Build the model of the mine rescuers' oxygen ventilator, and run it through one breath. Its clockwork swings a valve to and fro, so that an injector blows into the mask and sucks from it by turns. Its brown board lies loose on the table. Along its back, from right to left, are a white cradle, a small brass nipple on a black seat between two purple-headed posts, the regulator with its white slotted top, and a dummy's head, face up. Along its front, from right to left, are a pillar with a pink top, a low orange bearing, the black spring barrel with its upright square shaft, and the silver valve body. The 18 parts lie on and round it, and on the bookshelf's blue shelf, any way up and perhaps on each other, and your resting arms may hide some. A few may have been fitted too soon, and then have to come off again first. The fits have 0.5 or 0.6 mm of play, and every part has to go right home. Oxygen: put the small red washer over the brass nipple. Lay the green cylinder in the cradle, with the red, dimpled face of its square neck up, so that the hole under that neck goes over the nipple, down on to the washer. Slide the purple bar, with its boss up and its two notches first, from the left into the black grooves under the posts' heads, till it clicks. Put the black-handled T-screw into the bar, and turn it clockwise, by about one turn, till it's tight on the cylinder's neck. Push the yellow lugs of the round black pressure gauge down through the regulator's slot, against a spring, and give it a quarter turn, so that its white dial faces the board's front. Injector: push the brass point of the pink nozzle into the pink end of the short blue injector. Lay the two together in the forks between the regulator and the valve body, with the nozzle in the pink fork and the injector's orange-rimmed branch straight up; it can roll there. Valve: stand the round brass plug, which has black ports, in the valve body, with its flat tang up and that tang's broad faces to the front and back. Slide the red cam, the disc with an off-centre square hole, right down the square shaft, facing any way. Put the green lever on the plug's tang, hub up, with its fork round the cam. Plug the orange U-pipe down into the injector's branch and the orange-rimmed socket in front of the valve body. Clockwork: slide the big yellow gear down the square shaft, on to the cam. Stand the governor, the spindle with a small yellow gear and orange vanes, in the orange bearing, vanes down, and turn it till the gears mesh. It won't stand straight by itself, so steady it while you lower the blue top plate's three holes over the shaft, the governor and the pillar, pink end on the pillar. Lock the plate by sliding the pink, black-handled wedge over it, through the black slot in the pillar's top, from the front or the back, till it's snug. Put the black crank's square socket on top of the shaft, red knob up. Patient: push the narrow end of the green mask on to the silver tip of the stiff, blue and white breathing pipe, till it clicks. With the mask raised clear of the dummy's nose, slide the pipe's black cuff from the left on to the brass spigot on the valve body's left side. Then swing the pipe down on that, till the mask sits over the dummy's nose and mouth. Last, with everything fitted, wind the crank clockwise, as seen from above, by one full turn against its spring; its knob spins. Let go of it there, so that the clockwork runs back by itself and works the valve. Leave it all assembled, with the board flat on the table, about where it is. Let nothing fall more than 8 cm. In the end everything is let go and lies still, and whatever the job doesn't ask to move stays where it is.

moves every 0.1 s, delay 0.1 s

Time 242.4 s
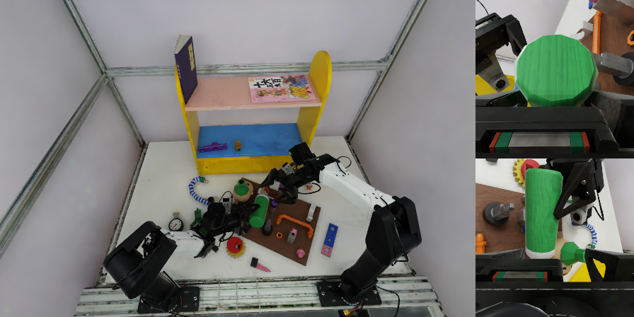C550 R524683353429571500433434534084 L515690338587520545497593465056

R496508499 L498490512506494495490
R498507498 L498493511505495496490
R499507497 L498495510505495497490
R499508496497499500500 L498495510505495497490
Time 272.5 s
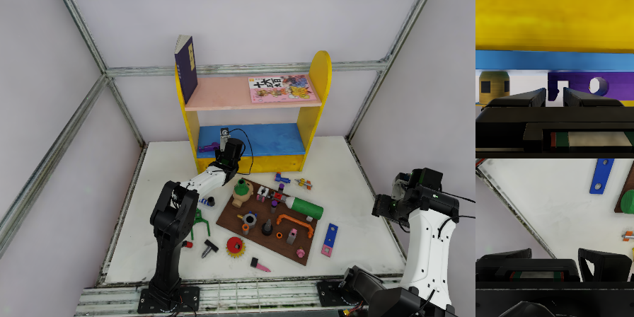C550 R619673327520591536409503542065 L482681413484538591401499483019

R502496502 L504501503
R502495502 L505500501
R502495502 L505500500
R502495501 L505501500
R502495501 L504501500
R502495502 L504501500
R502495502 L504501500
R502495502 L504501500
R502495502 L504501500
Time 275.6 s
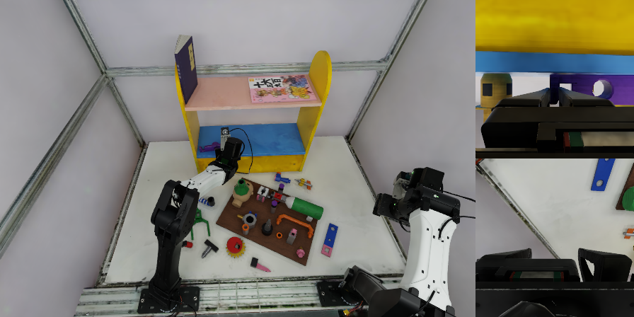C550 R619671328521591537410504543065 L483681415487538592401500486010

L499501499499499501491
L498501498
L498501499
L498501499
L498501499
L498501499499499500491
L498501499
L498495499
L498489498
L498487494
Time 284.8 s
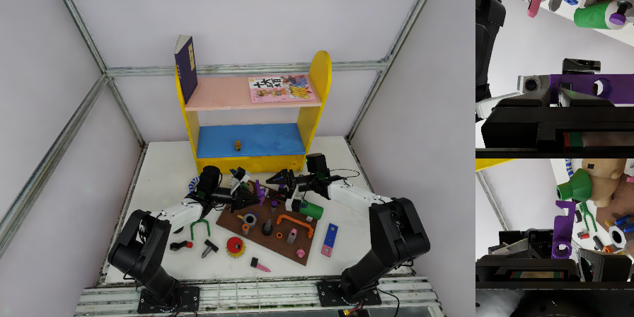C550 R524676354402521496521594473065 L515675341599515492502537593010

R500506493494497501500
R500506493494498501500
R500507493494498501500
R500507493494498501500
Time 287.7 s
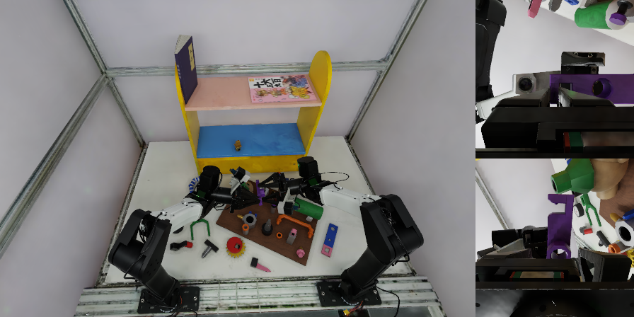C550 R516678351402518491520592467065 L515675341599515492502537593010

R501513495493499498500
R501513495493499498500
R501513495494499498500
R501513495494499499500
R501513495494499499500
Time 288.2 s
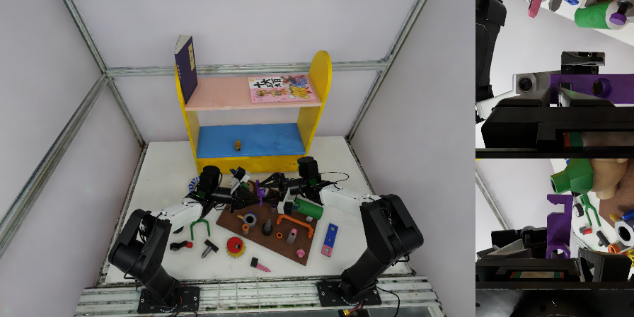C550 R516678351402518491520592467065 L515675341599515492502537593010

R501513495494499499500
R501513495494499498500
R501513494494499498500
R501513494493499498500
R501513495494499498500
R501513494494499498500
R501513495494499499500
R501513495494499499500
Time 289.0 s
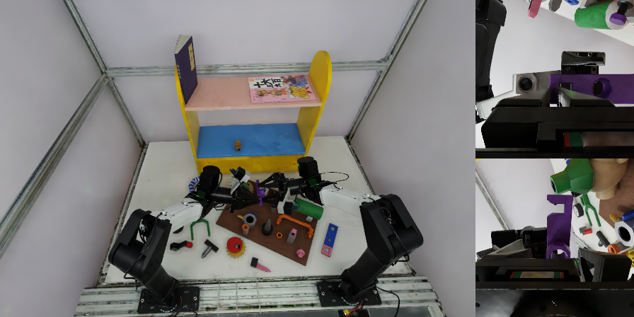C550 R516678351402518491520592467065 L515675341598515492502537593010

R501513495494499499500
R501513494494499498500
R501513494493499498500
R501513494493499498500
R501513494494499498500
R501513494494499498500
R501513494494499498500
R501513494494499498500
R501513494494499499500
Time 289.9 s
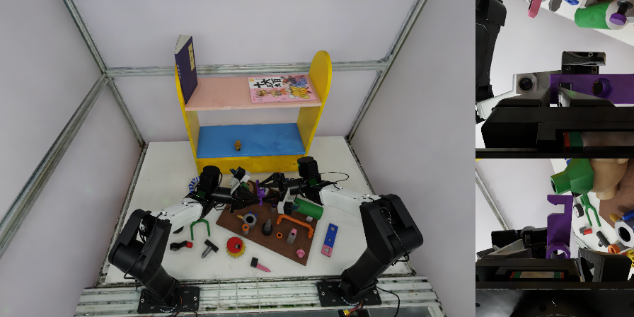C550 R516679351402519491520592467065 L515675341598515492502537593010

R501512495494499499500
R500509495495499499500
R500505496497499500500
R499503498498500499500
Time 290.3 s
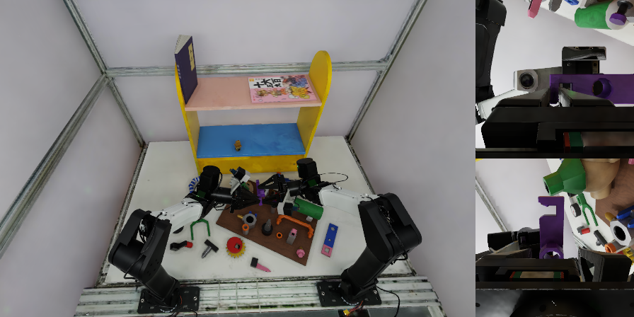C550 R516680350402519491521591465065 L515675341598515492502537593010

R499503500499501499500
R498502501
R498502502500501499500
R499501501500501499460
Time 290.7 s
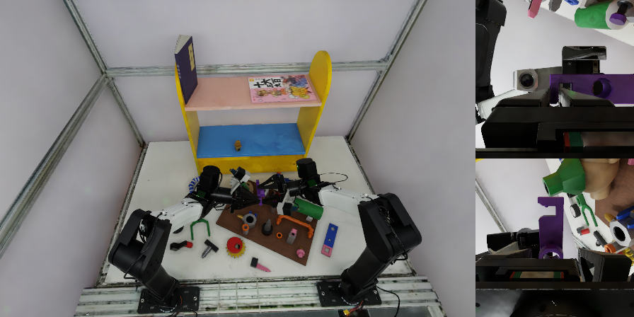C550 R516681350402520491522591465065 L515675341598515492502537593010

R499501501500501499460
R499501500499501500473
R500502500498501499488 L499498501
R500502500498501499488 L499498501
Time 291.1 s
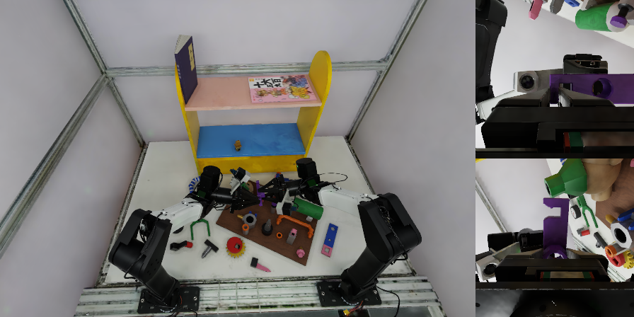C550 R516680351402520492521591466030 L515676341598516491502538592010

R500502500498501499488 L500498501
R500501500
R500500501499501500490 L500498501
R500499501500501500490 L500498501
R500499502 L499498501
R500498502501501500490 L500498501
R500497503
R500497503
R500497503
R500497503
R500497503
R500497503
R500497503
R500497502
R500497502
R500498501
R500498501
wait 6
L500500499500500500514
L500500499500500500507
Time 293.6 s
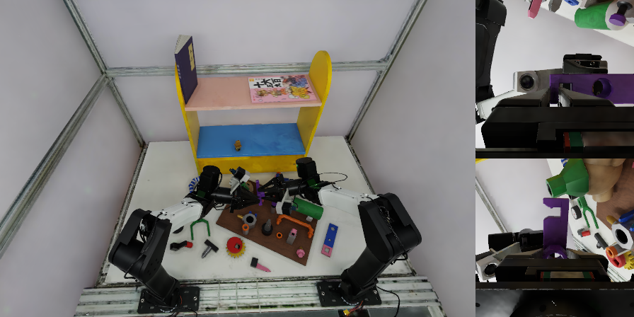C550 R516680351402520492521592466030 L515675342598515492502537593011

L500500499500500500505
R500498498 L500501497
R500498497 L499502497
R500498497 L499502497
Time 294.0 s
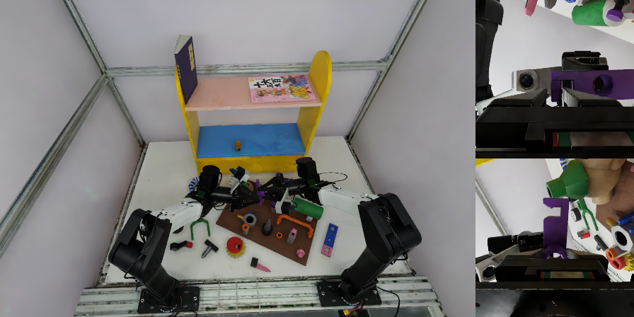C550 R516680352402521494522591466030 L515675342599515493501535594017

R500498497 L499502497
R500498497 L499502497
R500498497 L499502497
R500498497 L493501497
R500498497 L487500498
R500498497 L474498498
R500498498 L464497498497502500500
R500492499494502499490 L458498496495495503500
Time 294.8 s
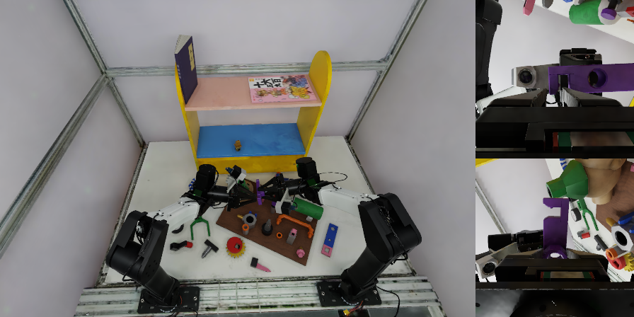C550 R516680352402521494522592466030 L509673344599515496499534594017

R501485500487505496490 L457499493493489505500
R502483503474511492490 L450500487489477511500
R503485508464517488490 L442507485484468516500
R503496508455522484490 L436514486479461521500
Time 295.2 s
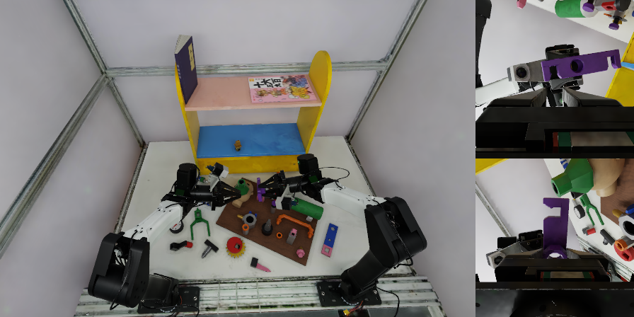C550 R516673353403523497522585451030 L493667343597521515478533592017

R504506508450524482490 L434521487474457523500
R505512507448526482490 L432530485469456525500
R507514508448528482490 L430531484467456526500
R507514507449530482490 L426527482467456527500
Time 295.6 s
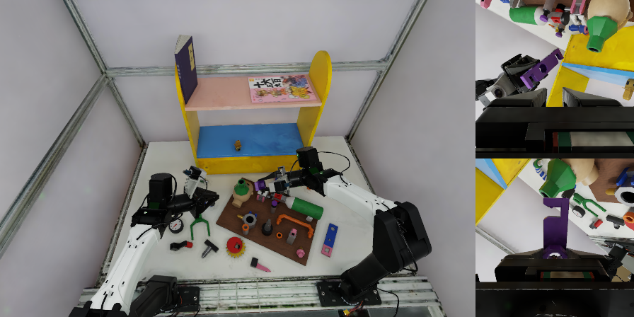C550 R516671356407537504517551416030 L473665340575543549436534569017

R507514507450531481490 L423525479467456527500
R508516508451532481490 L418526474466456528500
R509520508451534481490 L415526470465456528500
R510526508451535480490 L412525466466455526500
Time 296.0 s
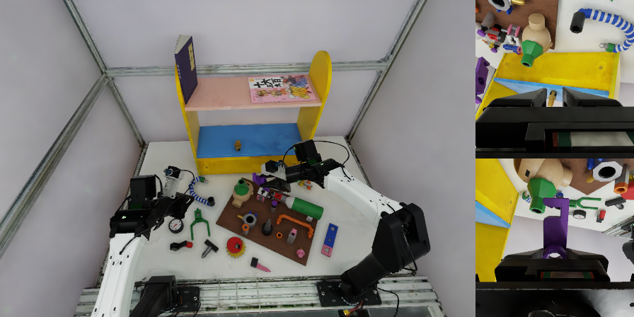C550 R517669358415552510495511401030 L450665336535570562407522528017

R511529507452536479490 L410524463466455524500
R511528507455538478490 L408523461470453518500
R512526507457539478490 L409519461475453513500
R513527506459541477490 L424517465482459506500
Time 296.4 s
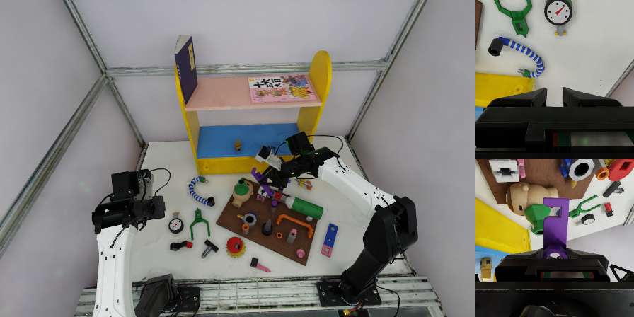C550 R518672361429570510462474411030 L422668329492587549402503479017

R514527506461542476490 L441515471488466502500
R516528505463544475490 L468512481492479499500
R517529505465545474490 L486509489494488498500
R519530504468546473490 L497508494495494498500
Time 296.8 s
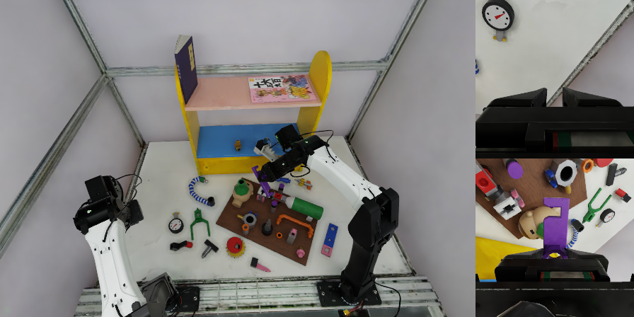C550 R519674365447584509427460445030 L408669322477589539412497453017

R520530504471547472490 L499507495496496497500
R521531504475548471490 L500507495496497497500
R522532504477549470490 L501507495496497497500
R526537505482550470490 L501507496496498497500
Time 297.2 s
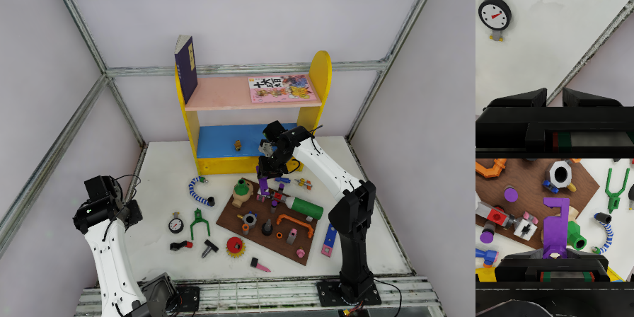C550 R520678368469595506405469491030 L407670322477589538412497453017

R529542506486551469490 L501507496496497497500
R534556504488540473490 L501507496496497497500
R534565504491528478490 L501507496496497497500
R530559501494516485490 L501507496496497497500
